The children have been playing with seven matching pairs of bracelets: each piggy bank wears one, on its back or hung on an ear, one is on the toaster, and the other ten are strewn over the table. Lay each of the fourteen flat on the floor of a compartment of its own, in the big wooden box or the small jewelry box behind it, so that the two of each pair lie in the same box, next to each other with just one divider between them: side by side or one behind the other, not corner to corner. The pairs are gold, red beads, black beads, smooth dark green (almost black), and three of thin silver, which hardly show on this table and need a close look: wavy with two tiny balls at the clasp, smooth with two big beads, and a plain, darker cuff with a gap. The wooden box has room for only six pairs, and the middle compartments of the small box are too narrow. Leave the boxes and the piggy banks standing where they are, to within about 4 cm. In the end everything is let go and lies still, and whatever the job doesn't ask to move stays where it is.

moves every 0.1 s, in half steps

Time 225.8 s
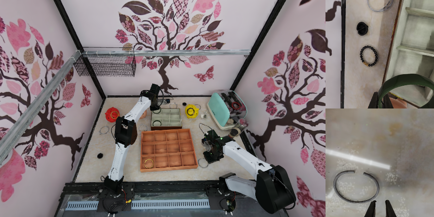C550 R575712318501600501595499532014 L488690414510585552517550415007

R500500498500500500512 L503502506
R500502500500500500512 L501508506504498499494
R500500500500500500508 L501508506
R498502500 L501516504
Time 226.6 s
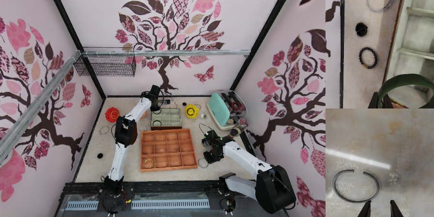C550 R575712318501600500595499531025 L489693415510584553517551416007

R496506503 L496518501
R497506505 L496520501
R497506507 L496520501
R497506507 L496518501
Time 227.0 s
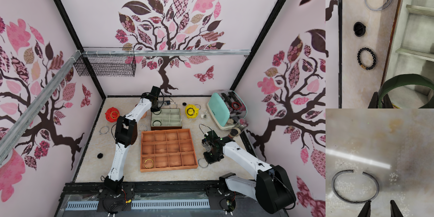C550 R575713318501600500595499531025 L489695415509584553517551416007

R495506507 L496520499
R497508505 L496520499
R497508505 L496518499
R497508505 L496516499
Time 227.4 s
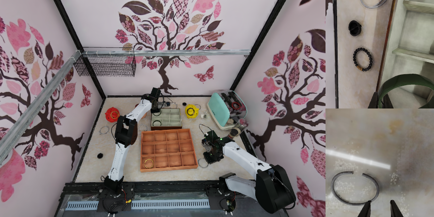C550 R575713318501600501595499531025 L489698415509585553517551416007

R495506507 L496514501
R495506505 L496516501
R495508505 L496516499
R495508505 L496518501
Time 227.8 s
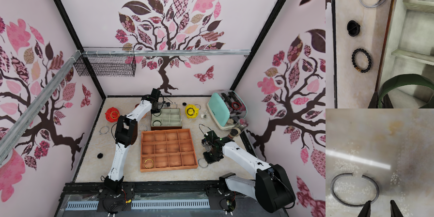C550 R575714318501600501595499530025 L489700415509584553517551416007

R495508505 L496518499
R495508505 L496518499
R495508505 L496520499
R496508503 L496520499
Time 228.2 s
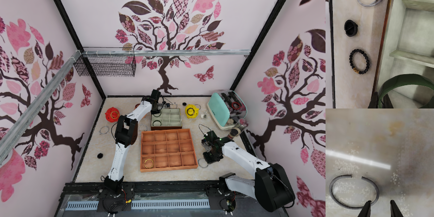C550 R575715318501600501595499530025 L489702415509584553517551416007

R494508503 L496522499
R495508505 L496522499
R495506505 L496522499
R495508505 L494526499
